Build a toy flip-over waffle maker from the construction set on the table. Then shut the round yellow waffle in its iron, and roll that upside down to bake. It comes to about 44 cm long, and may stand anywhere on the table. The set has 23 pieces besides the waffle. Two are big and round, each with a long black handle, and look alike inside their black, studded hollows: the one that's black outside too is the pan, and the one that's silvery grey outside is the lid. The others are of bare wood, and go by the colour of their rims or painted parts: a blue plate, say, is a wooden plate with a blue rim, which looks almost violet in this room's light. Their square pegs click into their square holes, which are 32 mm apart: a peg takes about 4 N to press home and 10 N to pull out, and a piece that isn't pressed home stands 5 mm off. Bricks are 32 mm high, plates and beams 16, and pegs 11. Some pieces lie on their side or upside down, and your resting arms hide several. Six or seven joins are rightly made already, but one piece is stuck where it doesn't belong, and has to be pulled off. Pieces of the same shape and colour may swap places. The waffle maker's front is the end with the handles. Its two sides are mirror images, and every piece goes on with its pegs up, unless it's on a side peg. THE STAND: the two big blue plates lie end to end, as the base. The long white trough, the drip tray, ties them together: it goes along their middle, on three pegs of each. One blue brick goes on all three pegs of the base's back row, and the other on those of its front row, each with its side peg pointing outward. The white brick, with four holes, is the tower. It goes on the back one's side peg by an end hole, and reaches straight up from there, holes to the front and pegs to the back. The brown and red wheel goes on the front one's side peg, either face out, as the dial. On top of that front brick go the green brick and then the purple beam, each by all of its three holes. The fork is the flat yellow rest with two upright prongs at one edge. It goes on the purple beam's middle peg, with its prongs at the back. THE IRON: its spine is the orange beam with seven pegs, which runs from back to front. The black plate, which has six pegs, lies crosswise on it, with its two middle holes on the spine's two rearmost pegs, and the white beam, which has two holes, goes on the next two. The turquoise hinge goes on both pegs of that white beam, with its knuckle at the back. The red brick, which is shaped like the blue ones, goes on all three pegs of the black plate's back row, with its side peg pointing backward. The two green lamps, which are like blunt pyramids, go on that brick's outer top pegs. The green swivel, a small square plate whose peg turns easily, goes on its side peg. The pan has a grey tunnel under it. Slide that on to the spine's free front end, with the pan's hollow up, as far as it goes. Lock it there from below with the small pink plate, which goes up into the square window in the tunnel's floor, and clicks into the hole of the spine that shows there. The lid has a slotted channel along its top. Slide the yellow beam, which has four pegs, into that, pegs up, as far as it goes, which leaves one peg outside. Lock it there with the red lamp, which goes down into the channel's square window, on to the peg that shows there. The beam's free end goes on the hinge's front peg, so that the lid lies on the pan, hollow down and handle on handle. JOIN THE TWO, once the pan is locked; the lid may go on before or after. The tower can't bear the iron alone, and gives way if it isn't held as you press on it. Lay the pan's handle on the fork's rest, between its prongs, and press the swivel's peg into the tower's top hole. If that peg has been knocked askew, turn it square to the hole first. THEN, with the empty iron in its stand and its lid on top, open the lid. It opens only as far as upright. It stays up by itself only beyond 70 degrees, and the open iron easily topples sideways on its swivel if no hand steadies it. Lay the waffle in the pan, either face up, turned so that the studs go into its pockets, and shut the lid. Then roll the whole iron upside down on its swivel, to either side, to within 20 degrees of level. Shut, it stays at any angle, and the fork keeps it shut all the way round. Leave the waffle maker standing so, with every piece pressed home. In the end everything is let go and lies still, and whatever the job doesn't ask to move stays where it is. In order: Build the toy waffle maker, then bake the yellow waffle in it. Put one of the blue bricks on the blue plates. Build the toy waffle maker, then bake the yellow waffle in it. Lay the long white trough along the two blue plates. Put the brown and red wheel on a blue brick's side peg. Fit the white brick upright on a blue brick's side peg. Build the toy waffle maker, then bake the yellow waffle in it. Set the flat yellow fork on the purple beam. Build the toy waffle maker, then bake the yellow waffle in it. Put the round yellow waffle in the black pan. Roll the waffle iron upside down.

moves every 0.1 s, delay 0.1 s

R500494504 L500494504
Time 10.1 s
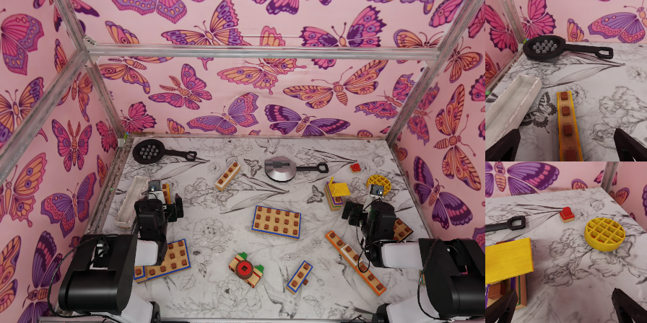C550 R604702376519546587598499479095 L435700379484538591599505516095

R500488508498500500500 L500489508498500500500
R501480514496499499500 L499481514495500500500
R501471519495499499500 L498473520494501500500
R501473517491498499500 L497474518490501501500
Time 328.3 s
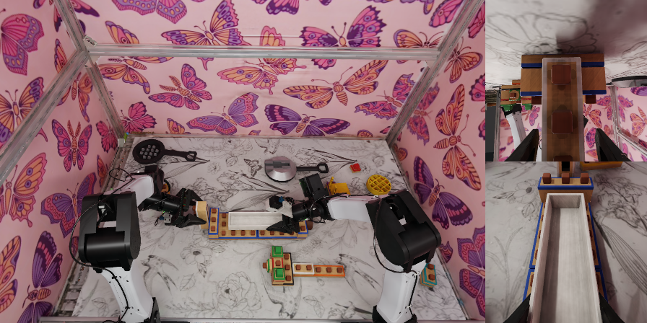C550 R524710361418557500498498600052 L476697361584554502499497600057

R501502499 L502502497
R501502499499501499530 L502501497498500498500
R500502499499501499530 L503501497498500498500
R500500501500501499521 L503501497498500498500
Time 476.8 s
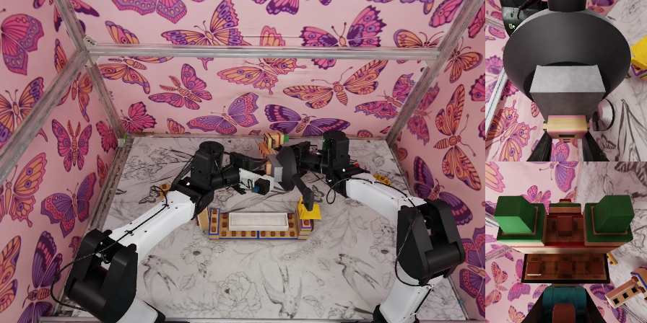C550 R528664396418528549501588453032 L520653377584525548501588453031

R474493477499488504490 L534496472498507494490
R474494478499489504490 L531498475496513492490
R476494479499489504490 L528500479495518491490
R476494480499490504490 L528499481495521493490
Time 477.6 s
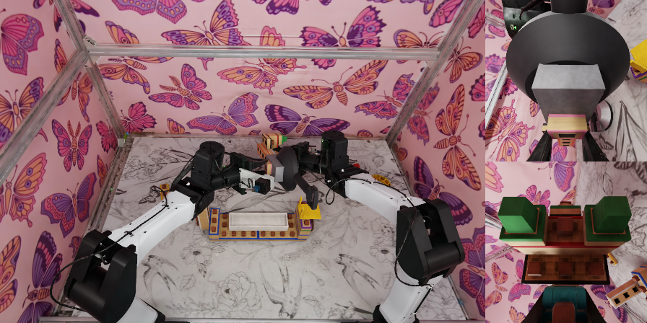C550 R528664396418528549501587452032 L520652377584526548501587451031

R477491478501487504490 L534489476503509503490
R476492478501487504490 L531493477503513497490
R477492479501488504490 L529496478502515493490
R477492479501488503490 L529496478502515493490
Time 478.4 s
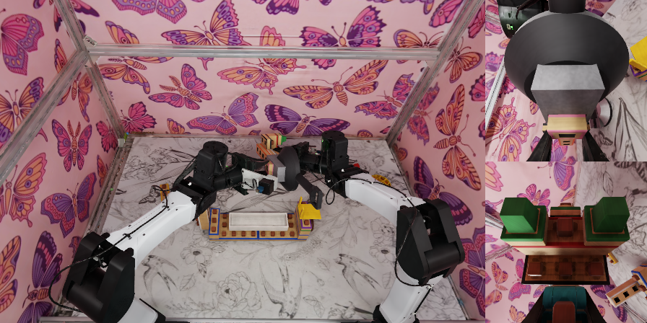C550 R528664396417528549501588452032 L520652376582528550500587451031

R520501506499502501490 L484505515500490503490
R521501507499503501490 L485505514500490503490
R521502507499503501490 L483506515500489503490
R520501506499503501490 L483505515500489503490
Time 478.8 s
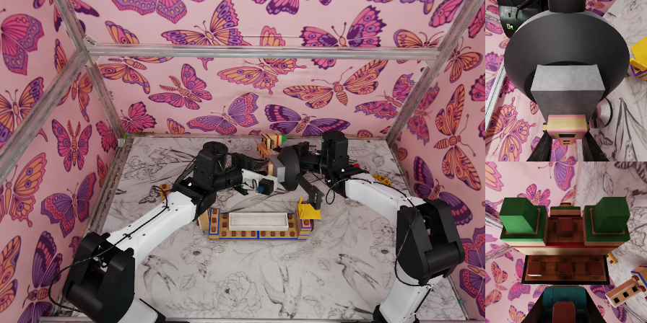C550 R528664396417528549501588452032 L520652376582528551500588452031

R520501506498503501490 L484505515500490503490
R520501506498503501490 L484505515500490503490
R520501506498503501490 L484505515500490503490
R520501506498503501490 L484505514500490503490
R519501506498503501490 L484505514500490503490
R519501506498503501490 L484505514500490503490
R519501506498503501490 L484505514500490503490
R514500502499501501490 L490504511500495501490
R508499499499499502490 L496503507500501499490
R508499500 L496503507500501499518
R509499500 L497503508500500499518
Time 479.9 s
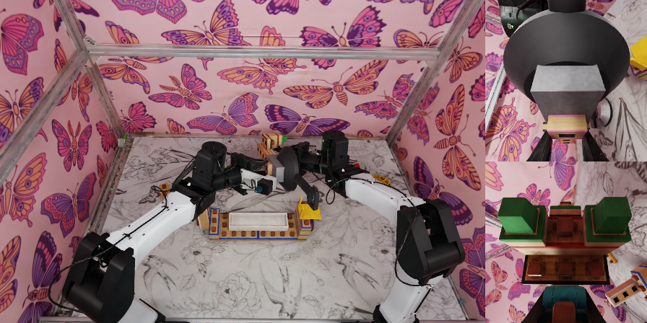C550 R528664396417528549501588452032 L520652376582527550500588452032

R510500501 L498503508500498500514
R510500502 L507505500
R510500502 L511506497
R510500503 L511506496499503500500
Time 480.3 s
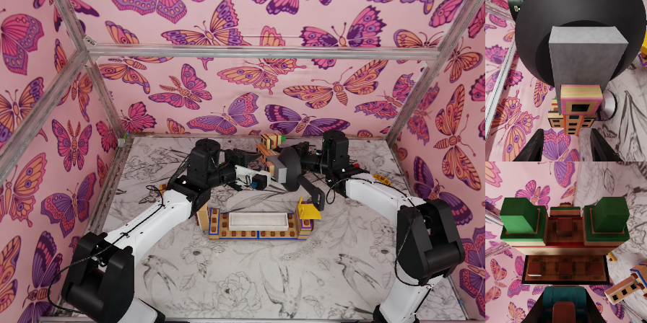C550 R528664395416527547502588453032 L516652380580526554503588453047

R510501503498502501490 L506504492499503500500
R511501503498502501490 L500503488499504500500
R511501503498502501490 L494501484498504500500
R510500503498502501490 L489495480499504500500
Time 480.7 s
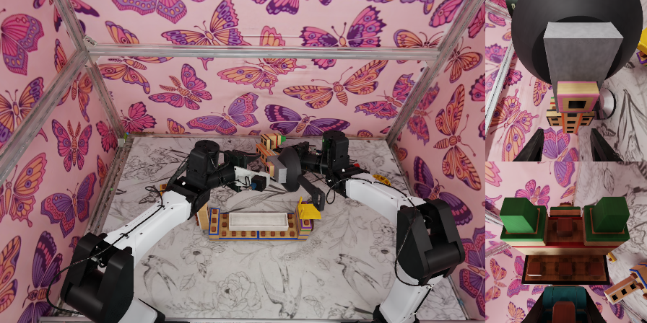C550 R528664395416527547502588453032 L514652379580527554502588453047

R510500503498502501490 L495495482499505499500
R510500503498502501490 L503500484498505500500
R510499504498502502490 L509507488496506500500
R510499504498502502490 L511510490495505501500
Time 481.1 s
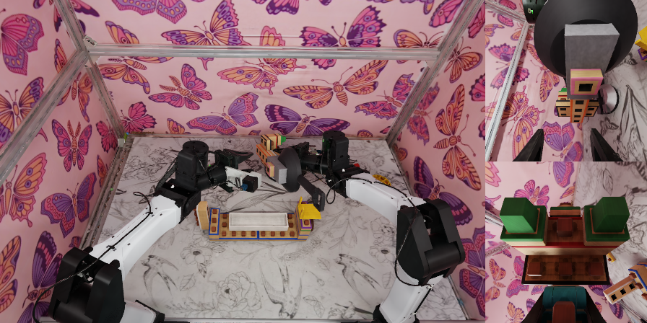C550 R528664395416528547502588453032 L509648377579524556504589455047

R510499504498503502490 L511509490496505500500
R510499504498503502490 L511508491496505500500
R510499504498503502490 L511508491497505500500
R510499504498503502490 L511507491497505500500
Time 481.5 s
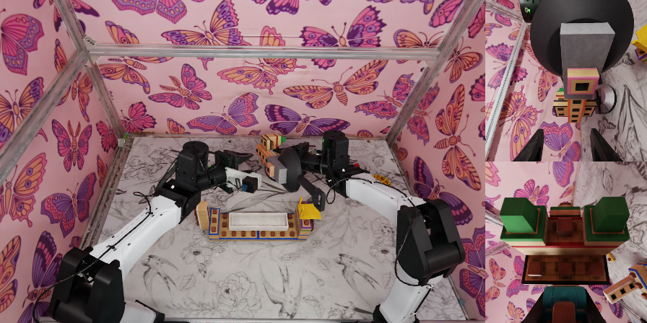C550 R528664395416528547502588453032 L509649377579525555503589455047

R510499504498503502490 L511507491497505500500
R510499504498503502490 L511506491497505500500
R509499503499502501490 L511506491497505500500
R506499502 L511506491497505500500
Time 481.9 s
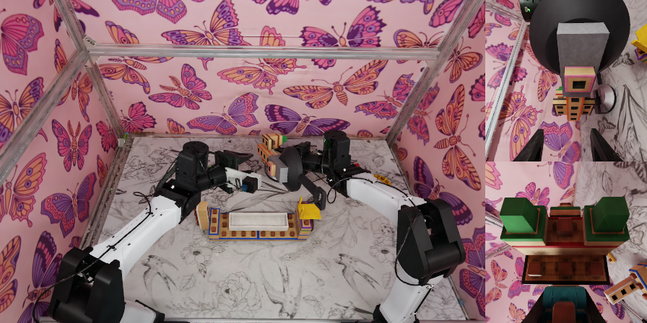C550 R529664396417528548501588452032 L509649377579525555503589454047

R502499499 L511506492497505500500
R500499498 L511506491497505500500
R500499498 L509506493497504500500
R500499498 L508506494497504500500
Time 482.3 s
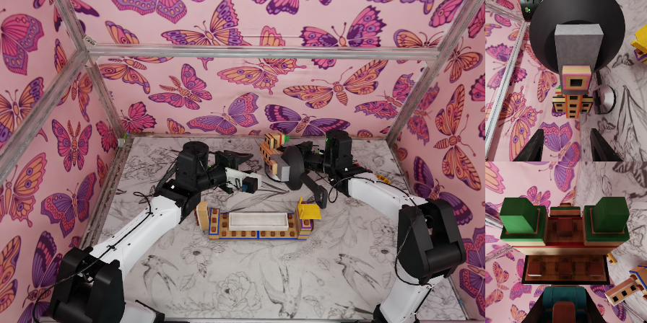C550 R530664397417528549501587451032 L509649377580525555503589454047

R500499498 L508506494497504500500
R500499498 L508506494497504500500
R500499498 L508506494497504500500
R500499498 L508506494497504500500
L507506495498503500500
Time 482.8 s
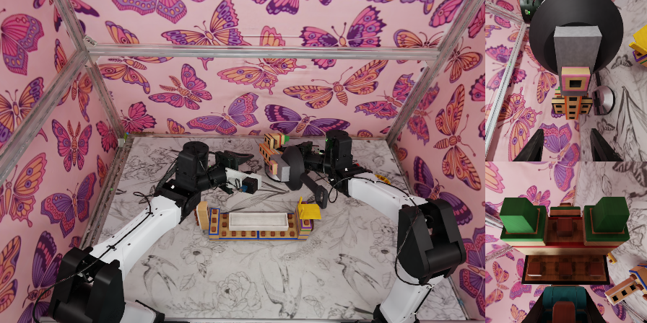C550 R530665396417528548501587451032 L510650376580525554503589454047

R500498499 L506505496498502500500
R500497500 L506505496
R500497500 L506505497
R500497500 L506505497
R500497500 L495507495496502502500
R500497500 L484509494494501504500
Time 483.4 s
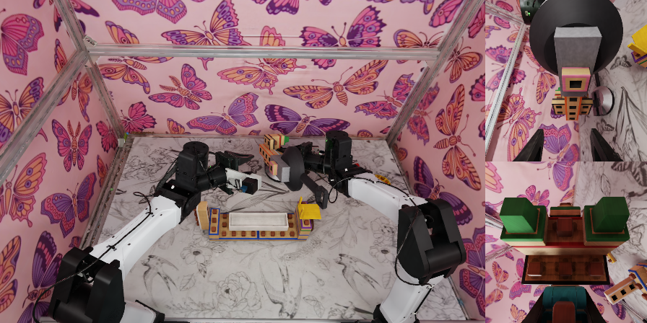C550 R530665396417528548501587451032 L510650376581526553503588453047

R498493499502499499490 L471520500488501509510
R497488498504498497490 L460527509483500512510
R493486497508496493490 L457531510479501513506
R491482496512493490490 L458535507476502512500
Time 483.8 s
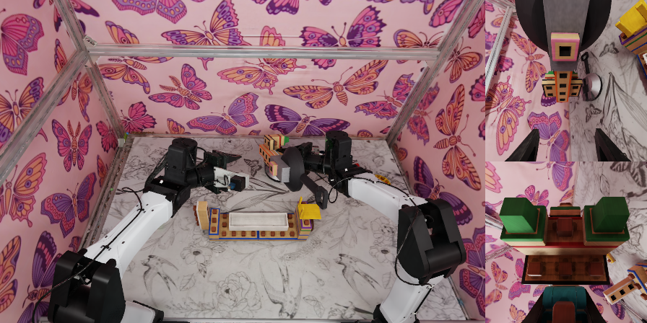C550 R530665396417529547502587451032 L499655379576537553497583445056

R486479494517490487490 L458539497472504510500
R484481491520488485490 L458537491471504507500
R483487488520487484490 L459530484471504503500
R485492488520487483490 L461525479470504500500
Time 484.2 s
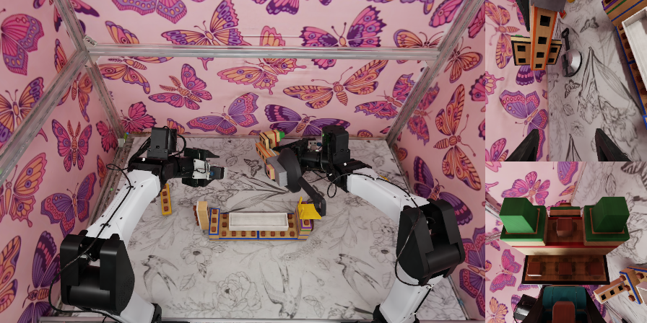C550 R527662395416532543516592464032 L482664383569556545491568428057

R486493488520487483490 L464519473470504496500
R487494489521487484490 L466514470469504493500
R487495489521486484490 L469510465469503489500
R487496489521486484490 L471506462468502485500
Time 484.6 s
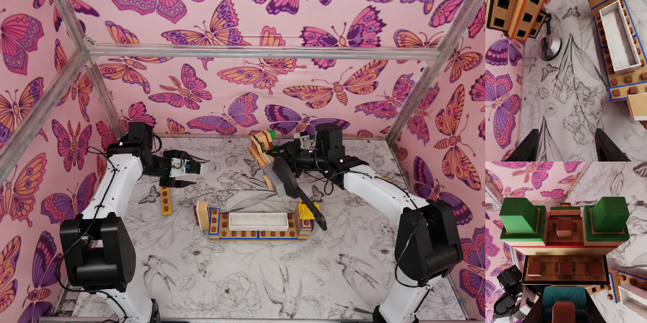C550 R522662391415537537533593483032 L466669380568566532494549413057

R487497489521486484490 L479511455465501481500
R487499489521486484490 L487517449462499478500
R488502488520485484490 L505526450466500480500
R488503488520485484490 L519531454470501483500
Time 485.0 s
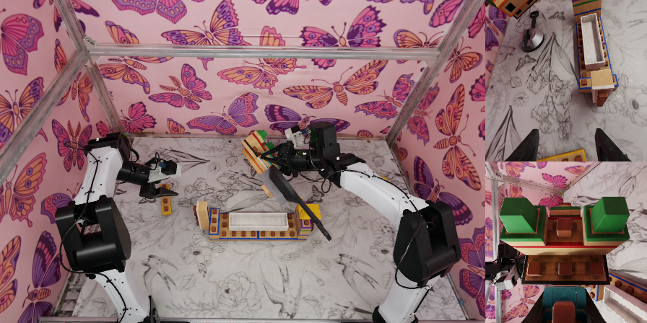C550 R518661387415542532546588507032 L454675371575564516501522402057

R489503488519484485490 L527525468479502488500
R489505488519484485490 L527516482487502491500
R489507488519484485490 L521506493493501493500
R489510488518483485490 L514501496494500494500
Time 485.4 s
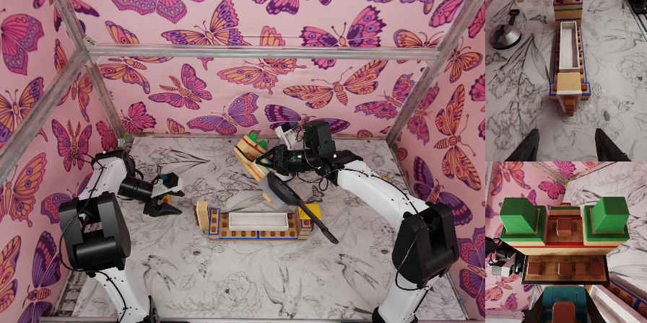C550 R515660383416546527553579531031 L459683361580560504501505400057

R489511487518483486490 L510498497494499495500
R489512487517482486490 L509497496494499495500
R490514487517482486490 L509497495494499495500
R490514486517482486490 L509497495494499495500
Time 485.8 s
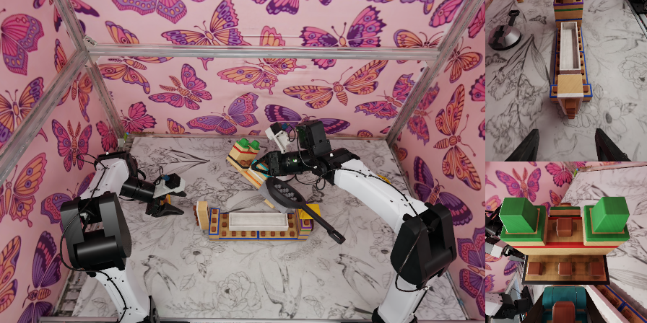C550 R512660379417551522554565554031 L459684362580559504501506400057

R491514485517482487490 L509496494493500495500
R491514485516481487490 L509496494493500495500
R491513485516481487490 L509496493493500495500
R492513485516480488490 L509496493493500495500
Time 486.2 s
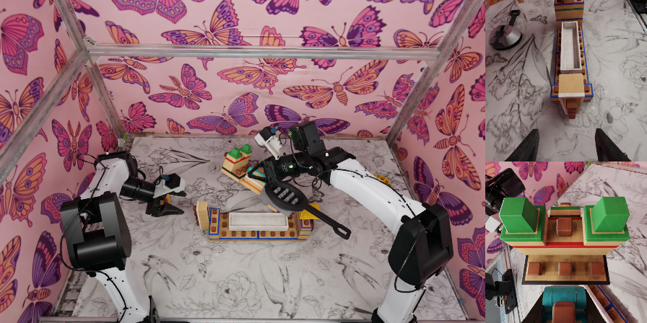C550 R509661374419556516548548573031 L459684362580559505501506400057

R493514483516480488490 L509496493493500495500
R493516482515479488490 L509496493493500495500
R493516482515479488490 L509496493493500495500
R493515482515479489490 L508497494494500495500
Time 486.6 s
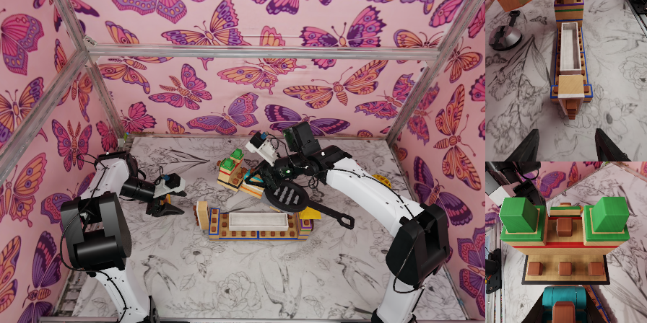C550 R506661369421560511535530589031 L460684362581559504501506400057

R495516482515479489490 L506498495494500496500
R495516481514479489490 L503500497496499498500
R496518481514478489490 L502501499497499499500
R496519480514478490490 L502501499
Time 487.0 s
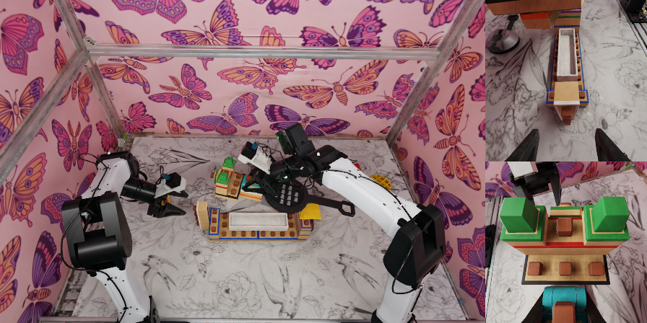C550 R504662364423564506518513598031 L461683361582557502501502400057

R498528484510482491490 L502501499
R499535488506487492490
R501538492502492493490
R501540494499495494490
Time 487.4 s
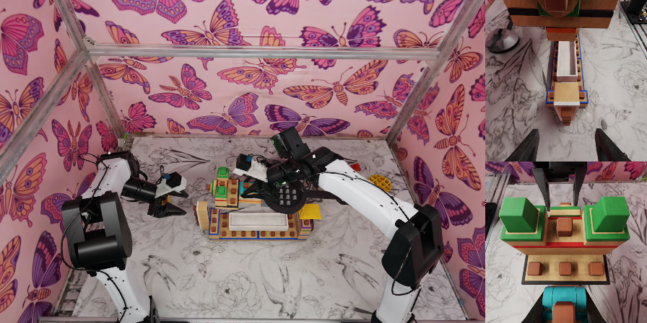C550 R503665361425567502502499600031 L462683361583556502502501400057

R500529496498497495490
R499521498498498496490
R499516498498499497490
R499516497497499496490
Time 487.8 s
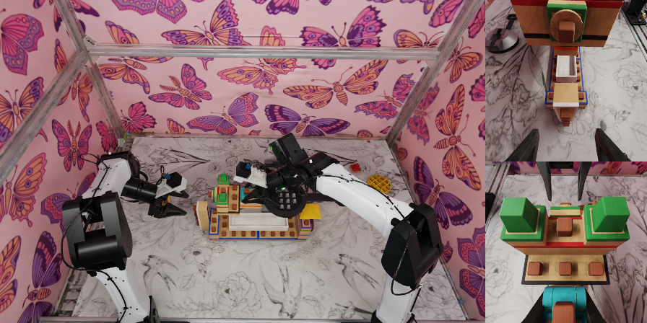C550 R504670360426568501500498600031 L462683360583556502502501400057

R500517496497499496490
R500516496496499496490
R500516496496499496490
R501516495496499495490
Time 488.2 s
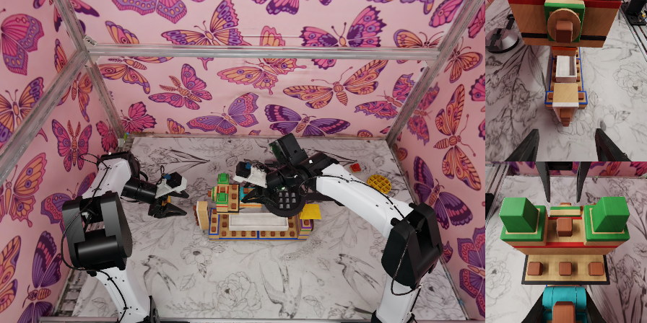C550 R503670361426567502500497600031 L462683360583556502502500400057

R501517495496499495490
R501516496496499495490
R501516495496499496490
R500516495496499496490
R500516495496499496490
R501516495496499495490
R501517495496499495490
R501517495496499495490
R501517495496499495490
R501516495496499495490
R501516495496499495490
R501516495496499496490
R501514495496499496490
R501513495496499496490
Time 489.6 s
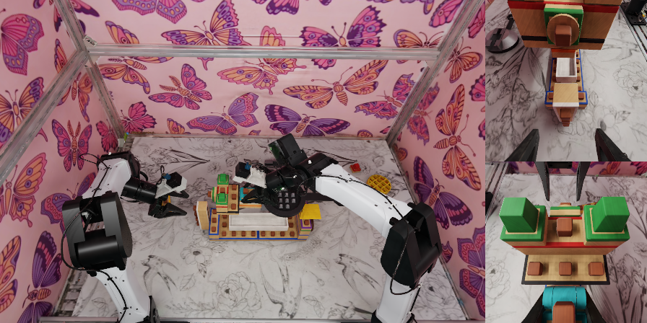C550 R503671361426568502500497600031 L462683360583556502502501400057

R501513495496499496490
R501513495496499496490
R501513495496499496490
R501513495496499496490 L510506501
R501511495497499497490 L520512502501501500500
R501506496498499498490 L525515502
R501502498 L523511505
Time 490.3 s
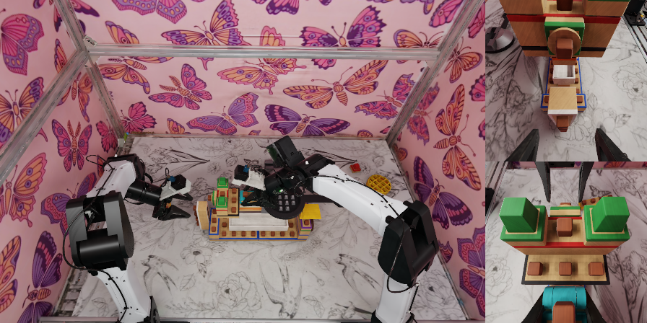C550 R503674360428570499499500600031 L466687359583556499500498400057

L516506508504498500500
L511501509505498500500
L508497508505498500500
L506495506505498500500
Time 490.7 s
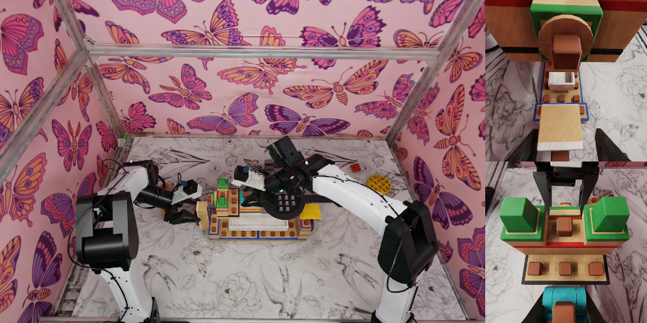C550 R503674360428570499499500600031 L472692360583556498499497400057

L503493505505498500500
L501492504505499500500
L500491504505499500500
L500491503504499500500
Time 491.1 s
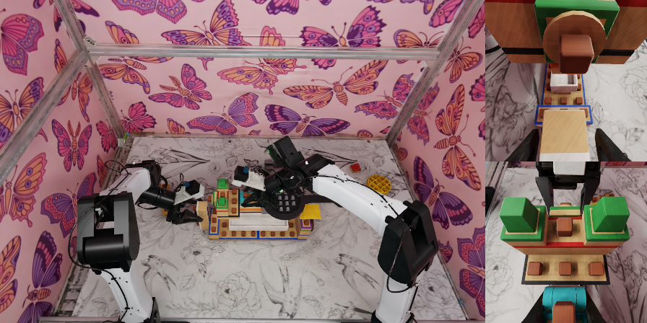C550 R503674360429570499499500600031 L473693360583556499500498400057

L500490502504499500500
L500490502504499500500
L500490502504500500500
L500491502504500500500
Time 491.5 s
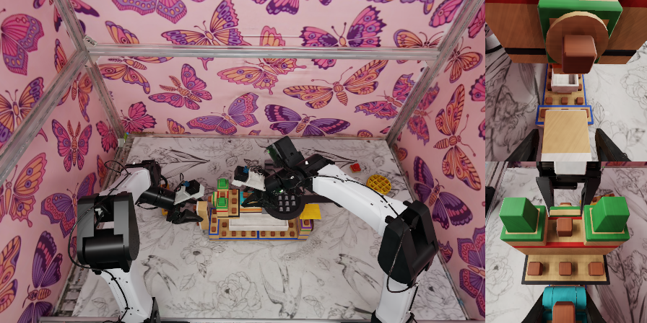C550 R503674360429570499499500600031 L473693360583556499501498400057

L500491502504500500500
L500491502504500500500
L500491502504500500500
L500491502504500501500
L500491502504500501500
L500493502
L500496502
L500497502
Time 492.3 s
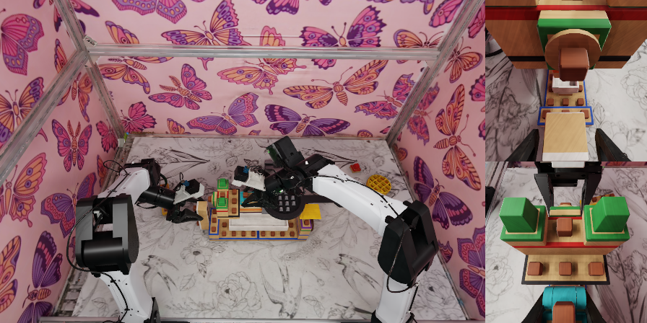C550 R503674360429570499499500600031 L473691361583556500501500400057

L500497502
L500497501
L499497501
L499497501
L499498501
L499498501
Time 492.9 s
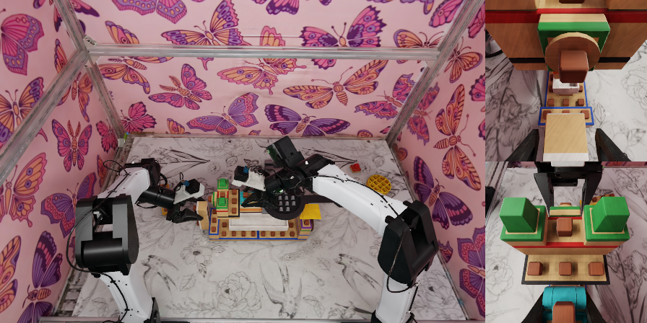C550 R503674360429570499499500600031 L473691361583556501501501400057

L499498501
L499498501
L499498501
L499499501501500500460
L499499501500500500460
L499499501500500500477
L499499501500500500486
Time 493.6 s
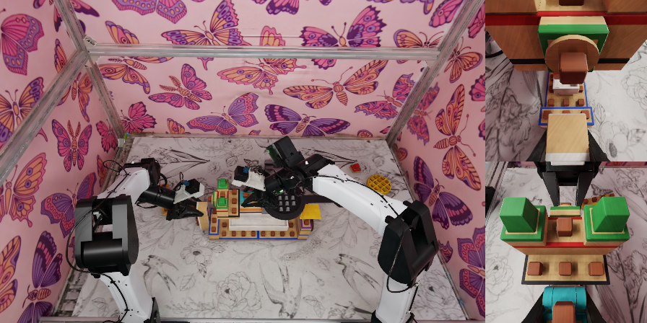C550 R503674360429570499499500600031 L473690361583556501501501400031

L499499501500500500486
L499499501500500500486
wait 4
R497502501
R494505503501501500490
R494509503
R495512503
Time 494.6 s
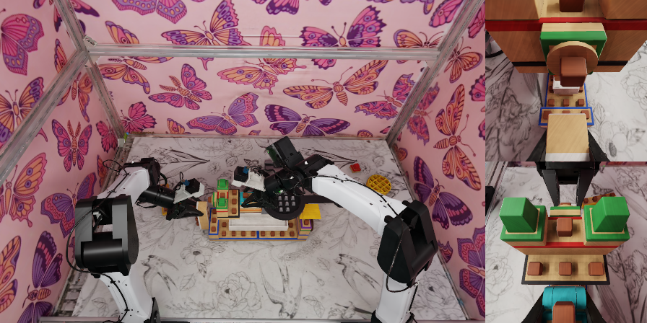C550 R503675360429570499499501600031 L473690361583556501501501400031

R496512503
R497511505
R497510505
R498514504
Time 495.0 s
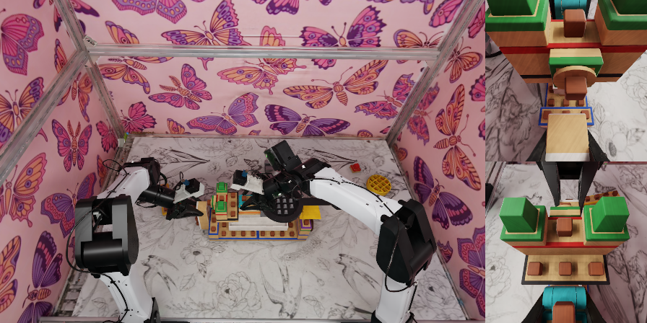C550 R502678359428570498498500600031 L473690361583556501501501400031

R500517504
R500517504
R501516504
R501515504
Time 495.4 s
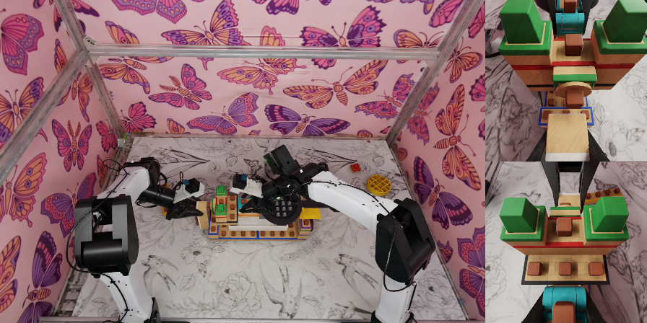C550 R502682359428570498498500600031 L473690361583556501501501400031

R501513504
R501511504
R501510504
R501510504
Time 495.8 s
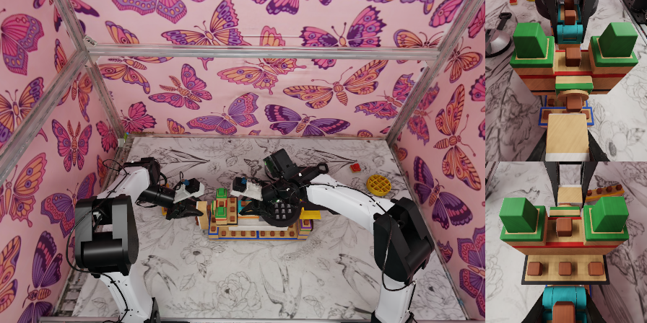C550 R502685359428569499498500600031 L473690361583556501501501400031

R501508504
R501506504
R501504504
R501503504
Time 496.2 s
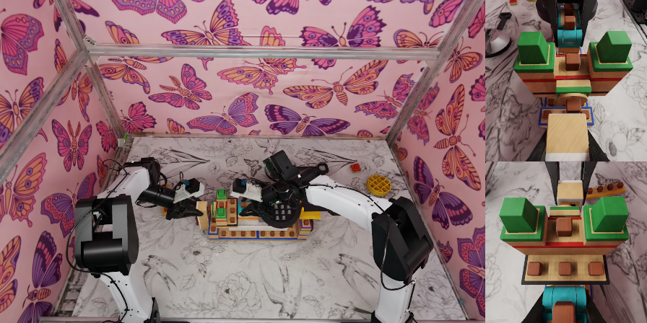C550 R502687359428569499498500600031 L473690361583556501500501400031

R501503504
R501502504
R501501503
R501500502
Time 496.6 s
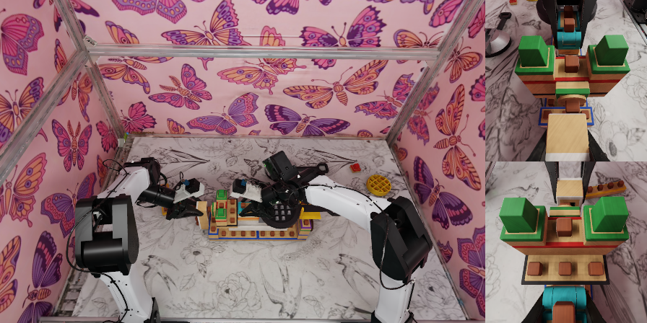C550 R502688359428570499498500600031 L473690361583556501500501400031

R501500502
R501499502
R501499502
hold
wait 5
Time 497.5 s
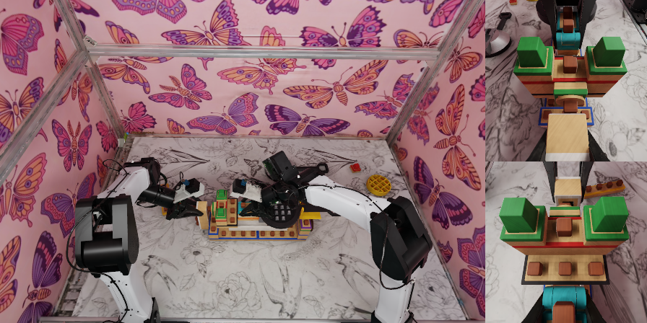C550 R502688360429570499499500600031 L473690361583556501500501400031

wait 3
R500500500
R500502501501500501490
R500503502
R500502502
hold
hold
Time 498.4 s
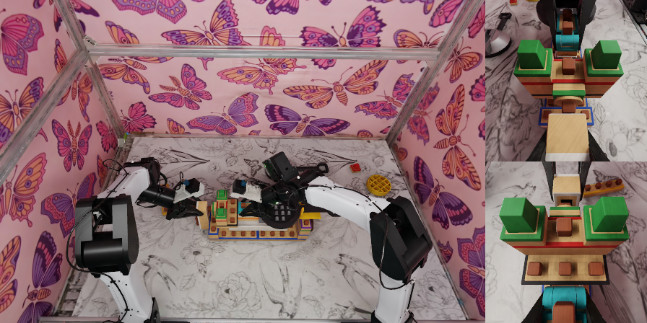C550 R502689360428570500499499600031 L473690361583556501500501400031

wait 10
R499500499
R498500499
R497500499
R496500499
R495500499
R495499499
R495498499
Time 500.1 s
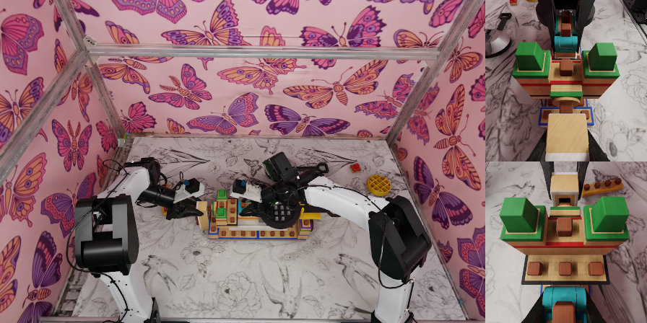C550 R502689360428570500500499600031 L473690361583556501500501400031

R495496500
R495496500
R496496500
R496496500
R496496500
R496496500
R496496499
R496496499
R496496500
R496496500
R496496500
R496496500
R496496500
R497496500
R497496500
R497496500
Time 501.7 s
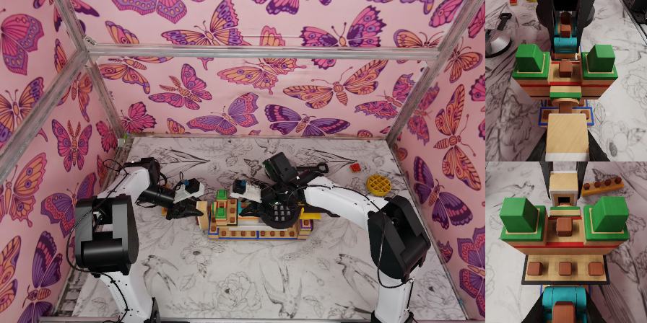C550 R502690361428570500500500600031 L473690361583556501500501400032

R497496500
R497496500
R497496500
R498497500
R499498500
hold
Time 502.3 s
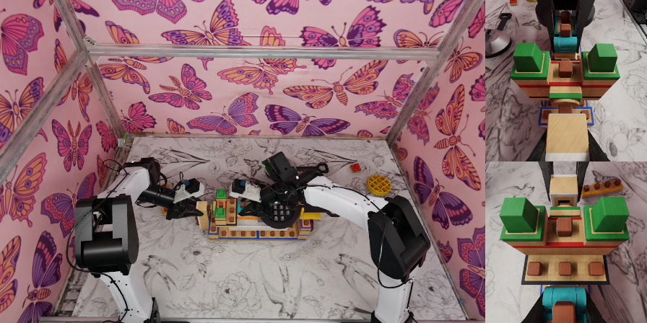C550 R501689361428570500500499600031 L473690361583556501500501400032

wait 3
R498499500
R497499499
R497498498
R497498498
R498497497
R498496497
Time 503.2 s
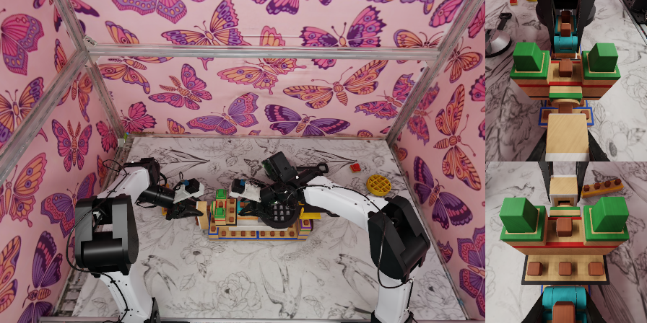C550 R501689360428570500500500600031 L473690361583556501501501400032

R498495496
R498495495
R498495496
R498495496
R498494496
R498494496
R498495497
R498497498
R498496498
R498496498
R498496498
R498496498
R498496498
R498496498
R498496498
R498496498
R498496498
R498497498
R500497499
R502498500
R502497499
R502496498
R502495498
R502494498
R502493497
R502492496
R502490496
R502489495
